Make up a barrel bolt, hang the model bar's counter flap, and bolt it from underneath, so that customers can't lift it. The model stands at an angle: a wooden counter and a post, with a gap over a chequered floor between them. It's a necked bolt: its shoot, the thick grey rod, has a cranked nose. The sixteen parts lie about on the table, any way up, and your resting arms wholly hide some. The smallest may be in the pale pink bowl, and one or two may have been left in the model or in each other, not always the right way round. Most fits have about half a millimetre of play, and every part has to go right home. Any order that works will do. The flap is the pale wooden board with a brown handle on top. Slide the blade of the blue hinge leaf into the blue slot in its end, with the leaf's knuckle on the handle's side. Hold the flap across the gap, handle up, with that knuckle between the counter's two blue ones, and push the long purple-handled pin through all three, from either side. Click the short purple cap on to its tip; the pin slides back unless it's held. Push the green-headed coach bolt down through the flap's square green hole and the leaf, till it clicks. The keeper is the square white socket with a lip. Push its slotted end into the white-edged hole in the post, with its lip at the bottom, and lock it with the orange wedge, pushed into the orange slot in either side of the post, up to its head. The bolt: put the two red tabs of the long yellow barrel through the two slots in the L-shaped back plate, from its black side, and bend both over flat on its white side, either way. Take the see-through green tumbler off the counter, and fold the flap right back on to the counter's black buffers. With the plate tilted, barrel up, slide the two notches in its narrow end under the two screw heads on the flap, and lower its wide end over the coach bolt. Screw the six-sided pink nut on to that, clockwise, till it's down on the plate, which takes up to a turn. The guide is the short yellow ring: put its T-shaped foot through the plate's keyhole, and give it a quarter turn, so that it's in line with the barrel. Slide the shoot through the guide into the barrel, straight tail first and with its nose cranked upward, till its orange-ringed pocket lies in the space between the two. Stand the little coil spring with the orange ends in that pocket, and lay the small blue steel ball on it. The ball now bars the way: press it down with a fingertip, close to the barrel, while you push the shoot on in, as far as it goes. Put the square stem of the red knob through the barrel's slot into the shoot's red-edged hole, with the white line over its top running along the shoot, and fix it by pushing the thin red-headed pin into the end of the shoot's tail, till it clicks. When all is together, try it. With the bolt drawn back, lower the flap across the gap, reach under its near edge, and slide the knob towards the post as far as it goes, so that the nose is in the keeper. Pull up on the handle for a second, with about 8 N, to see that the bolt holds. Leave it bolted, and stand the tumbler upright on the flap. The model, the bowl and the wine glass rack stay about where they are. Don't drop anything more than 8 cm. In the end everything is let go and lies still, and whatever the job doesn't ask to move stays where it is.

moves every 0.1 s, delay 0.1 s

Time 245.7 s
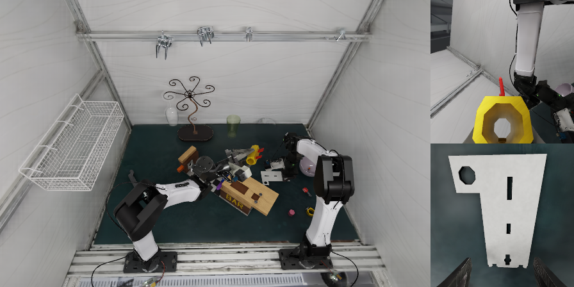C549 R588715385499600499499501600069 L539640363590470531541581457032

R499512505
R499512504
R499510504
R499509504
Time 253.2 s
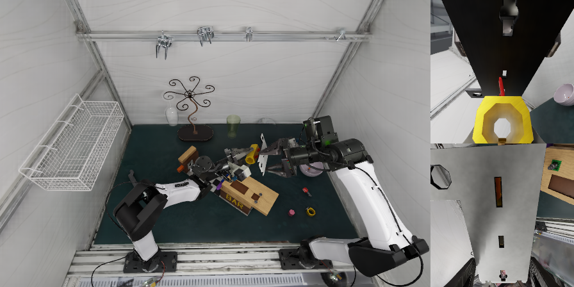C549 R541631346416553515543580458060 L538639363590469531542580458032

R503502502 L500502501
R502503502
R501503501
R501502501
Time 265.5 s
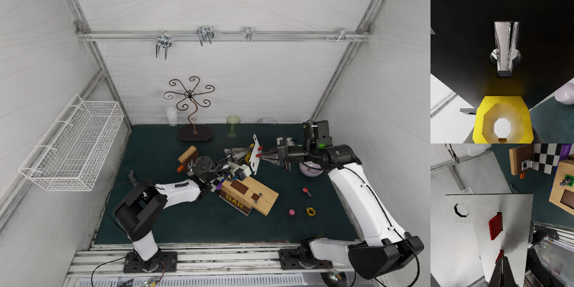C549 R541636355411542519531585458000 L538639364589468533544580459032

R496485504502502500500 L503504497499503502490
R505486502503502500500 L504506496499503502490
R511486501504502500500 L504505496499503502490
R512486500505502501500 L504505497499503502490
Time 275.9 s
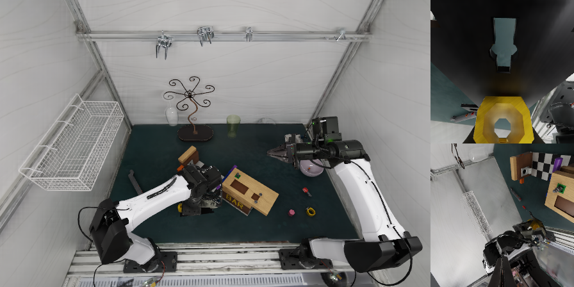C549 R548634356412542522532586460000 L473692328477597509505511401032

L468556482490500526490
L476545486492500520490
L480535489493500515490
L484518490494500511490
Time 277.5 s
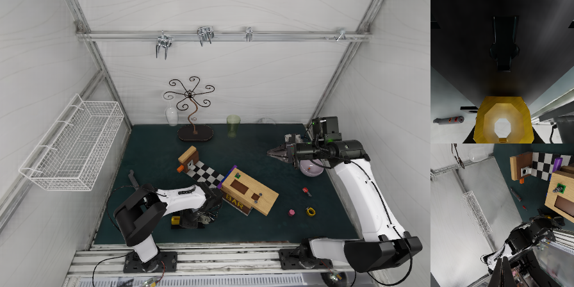C549 R548634356412542522531586460000 L464713323451587500503501400032

L500498498
hold
L502499501
L502500502
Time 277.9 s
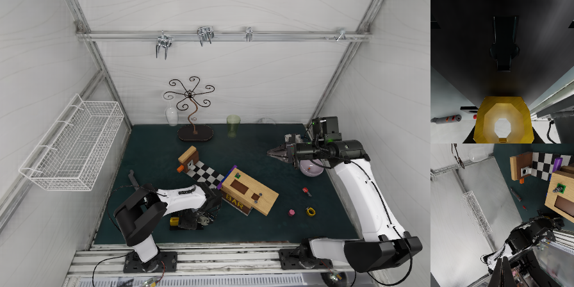C549 R548634356412542522531586460000 L463713322451587498504500400032

L502500502
L502500502
L502500502
L502500502
L502500502
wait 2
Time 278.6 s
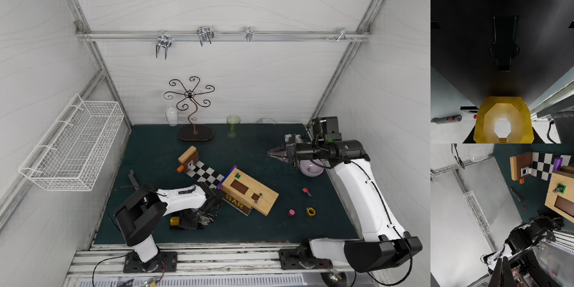C549 R548634356412542522531586460000 L463713322451587498503500400032

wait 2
L500504500
L500507500
L500510499
L500511499
L499512497
L499512496
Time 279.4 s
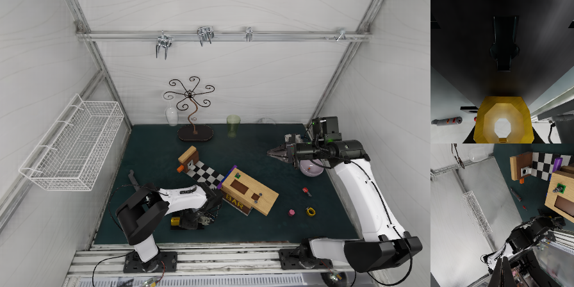C549 R548634356412542522531586460000 L464714323451587498503500400032

L500514496
L501516495500499499490
L501519495
L502521496500497497490
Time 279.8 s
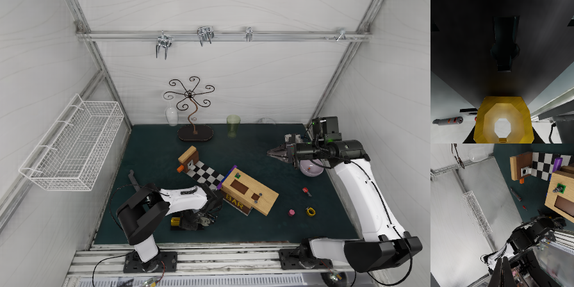C549 R548634356412542522531586460000 L464715322450587499502500400032

L504522497500497496490
L506521498501497495490
L506516499501498496490
L506514500502498496490
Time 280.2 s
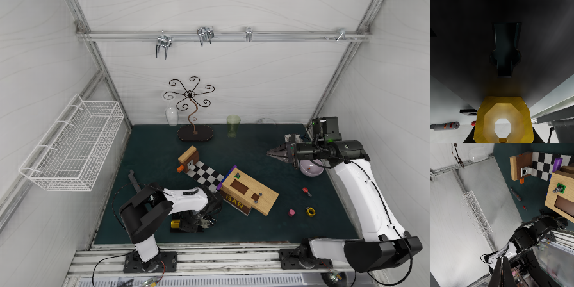C549 R548634356412542522531586460000 L463717321450587497502498400032

L505514501502498496490
L505514501502497496490
L505514501502497496490
L505514501502498496490
L505514501502498496490
L505514501502498496490
L505514501502498496490
L506514500502498496490
L506514500502498496490
L505514501502498496490
L505514501502498496490
L505514501501498496490
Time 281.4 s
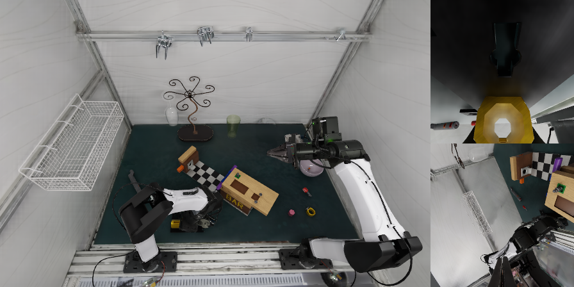C549 R548634356412542521531586460000 L463717321450587497503498400032

L505514501501498496490
L505514501501498496490
L506514500501499496490
L503507500501499498490
R500501500 L500500500500500500490
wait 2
R483500492511493498540 L501501500500500500514
R465499484522486496540 L501501500500499500514
R451507477533480494535 L501501500500499500513
R448511478540479494511
R450520485543481495505 L508487502
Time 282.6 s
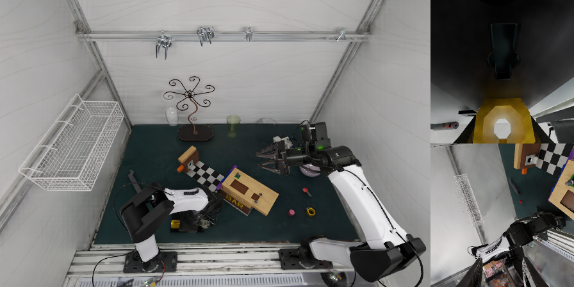C549 R537637349410542513539590479047 L463718321449586497503498400045

R451524490544482496500 L515474502501499498500
R451527493545483497500 L511465507505493494500
R452526493545484498500 L502462509507487491500
R453526494545484499500 L488462514513478485500
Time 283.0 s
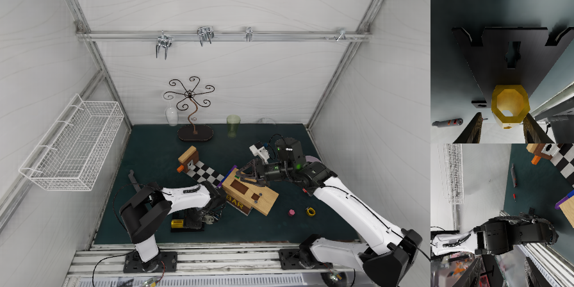C549 R521650340410543505543588520049 L468712323454589498506501400045

R453527494544484500500 L482462521517471480500
R453532496542485499500 L480464524519468477500
R453536495541485499500 L481467525520468476500
R454537495540485500500 L483471526520468475500
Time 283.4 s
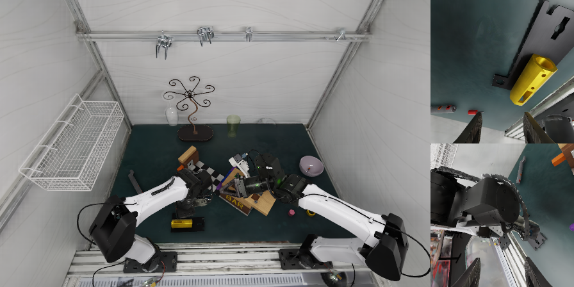C549 R507663334411545501537573557049 L462700330474596505536514408045

R455538494539485501500 L485473528521468474500
R456538494537485501500 L487472531522469473500
R456539493536485502500 L489470533523469473500
R457539493535485502500 L490469535524469472500
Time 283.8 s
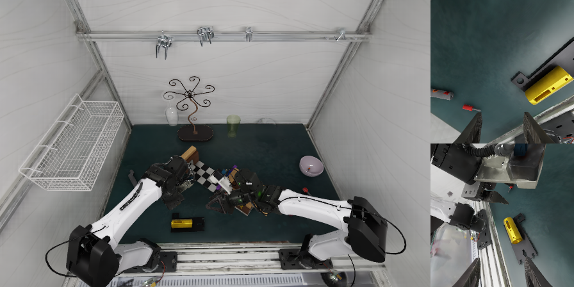C549 R494679329413548497526551582049 L454691337493598519570519431045

R458541492535486502500 L490468536525469472500
R460542492533486502500 L490466538526469471500
R461544492532487503500 L490464540527469471500
R464546494529488503500 L496472531521478478500
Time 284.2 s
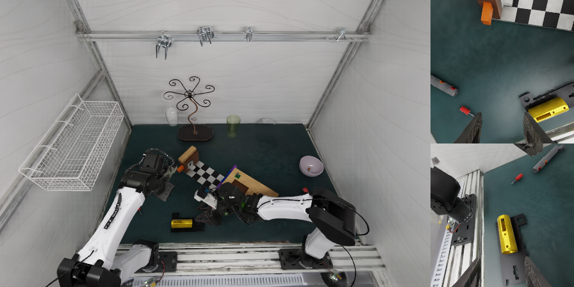C549 R483697324414552496511526596049 L448683345506591540593510463045

R465547494527489503500 L502480523515488486500
R474526498521492504500 L505487515510496492500
R480503502515496506500 L503491512508498495500
R483484506511499508500 L502492510507499497500
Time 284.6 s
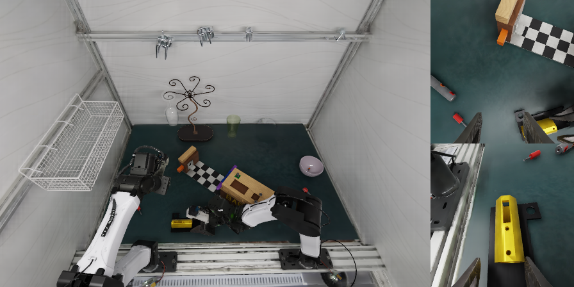C549 R477715320417556495499508600049 L448679349511586550597500477045

R485482505508500508500 L501492510507499498500
R488487504506500505500 L501492508506499499500
R490490502504500504500 L500494506505499499500
R492492501503500503500 L500496503503500500500
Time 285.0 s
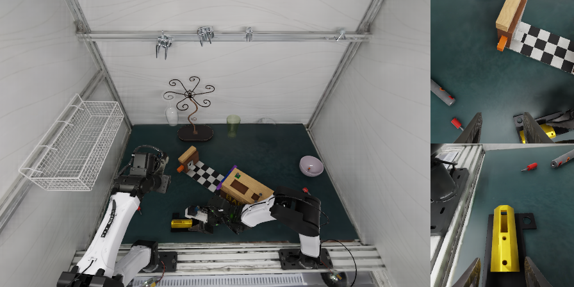C549 R475712321415552498498502600049 L448678351513583554598499478045

R495496500
hold
hold
R500502500
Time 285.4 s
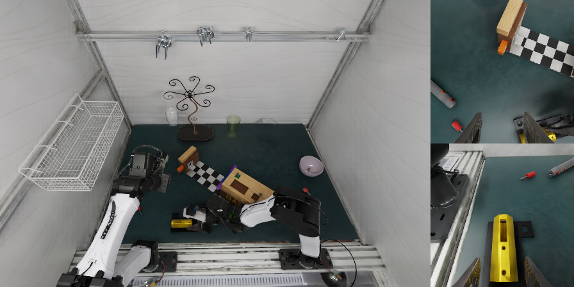C549 R473710321413550499498499600049 L448677352513582556598500478045

R501503500
R501502500
R501502500
R501503500
R501502500
R501502500
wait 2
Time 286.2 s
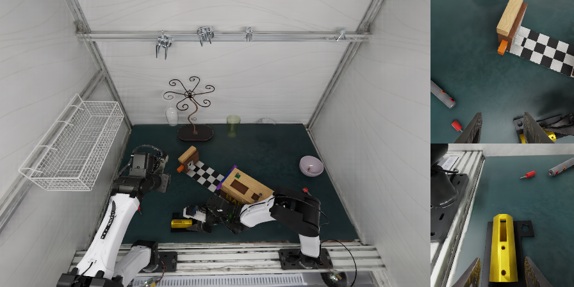C549 R473711321413550499498499600049 L448677352513582556598500478045

R492506500501499500500
R483512500502499500500 L500500500
R478514500
R478511499
R483505500
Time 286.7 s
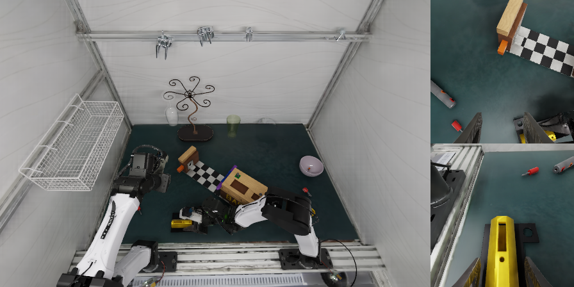C549 R468715321414551498497499600049 L448677352513582556598500478045

R486502501502500502500
R492500500
R495500500
R497499499
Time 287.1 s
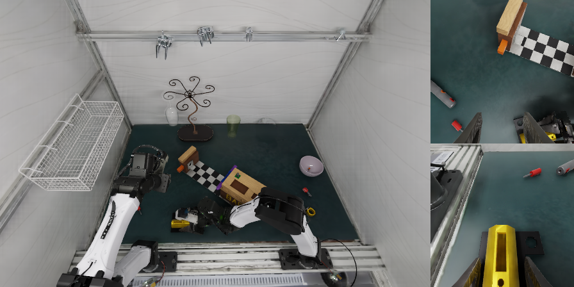C549 R465717321414550498497498600049 L448677352513582555598500478045

R498498500
R498498500
R498499499
R498499499501500501460
R499499500501500501460
R500500500501500500469
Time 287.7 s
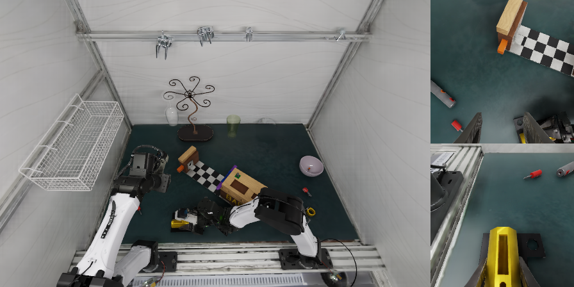C549 R464716321413550499497498600032 L448677352513582555598500478045

R500500500501500500468
R500500501500500500468
R500490500
R500481500
R500472500
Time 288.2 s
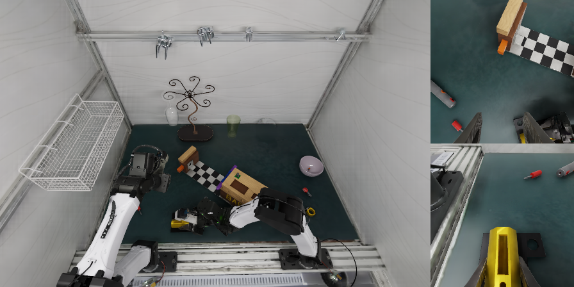C549 R464716321413550499497497600032 L448677352513582555598500478045

R501464500
R501455501
R499446503502501504490
R503433507502503507490
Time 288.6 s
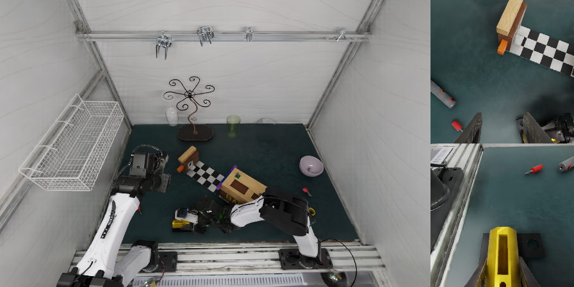C549 R466714321416555498497499600032 L448677352513582555598500478045

R508425511503505509490
R517418515502507509490
R524417518502509509490
R531421521501511508490
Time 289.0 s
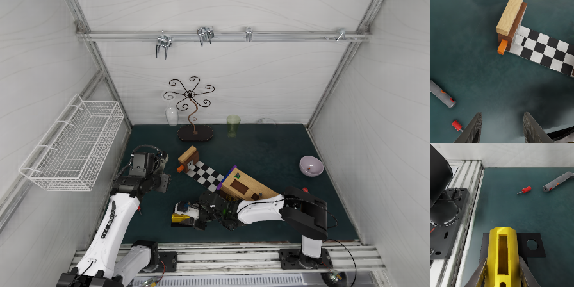C549 R468697322414551502500496600032 L448677352513582555598500478045

R535426523500513507490
R537432521498513505490
R538434520498512505490
R541441524498513506490
